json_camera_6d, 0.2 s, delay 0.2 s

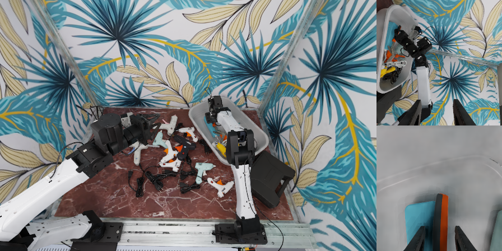R 155 -49 1041, -1 5 100, 98 -21 2, 37. L -115 -20 597, 64 -45 62, 1 -80 -60, 37. Camera 832, 1 -62 -78
{"right": {"position": [0.155, -0.049, 1.041], "rotation": [-0.215, -0.975, 0.046, 0.977, -0.215, 0.020], "gripper": 0.037}, "left": {"position": [-0.115, -0.020, 0.597], "rotation": [-0.766, -0.389, 0.512, 0.007, -0.802, -0.597], "gripper": 0.037}}

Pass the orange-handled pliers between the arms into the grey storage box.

{"right": {"position": [0.155, -0.062, 1.019], "rotation": [-0.210, -0.976, 0.047, 0.977, -0.209, 0.031], "gripper": 0.038}, "left": {"position": [-0.115, -0.020, 0.597], "rotation": [-0.766, -0.388, 0.513, 0.006, -0.802, -0.597], "gripper": 0.038}}
